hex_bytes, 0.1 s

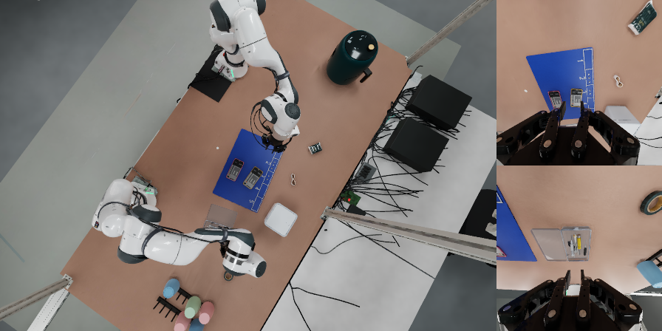R -149 1259 -251, -56 81 16, -30 -2 -95, 26. L 116 1188 235, -16 95 -26, 85 0 -52, 35. Camera 1423, 0 99 12, 100 0 0

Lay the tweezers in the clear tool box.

7FB8047FD800800800B658008008008008008009A1
